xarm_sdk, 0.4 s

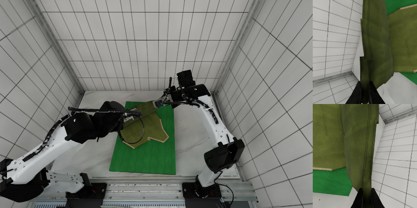R 379 -95 325, 38 66 -65, 63 33 70, 11. L 267 107 352, 78 -9 -62, -62 -26 -74, 11. Camera -108 -66 886, 63 0 -78, 0 -100 0
right.set_servo_cartesian([379.5, -94.7, 325.2, 133.0, -16.9, 135.1])
right.set_gripper_position(105)
left.set_servo_cartesian([266.9, 107.2, 352.2, -129.9, -14.9, -84.4])
left.set_gripper_position(105)

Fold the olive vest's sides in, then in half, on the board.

right.set_servo_cartesian([391.6, -105.5, 424.3, 118.9, -12.6, 131.2])
right.set_gripper_position(0)
left.set_servo_cartesian([312.9, 107.0, 427.3, -118.1, -11.7, -93.7])
left.set_gripper_position(0)
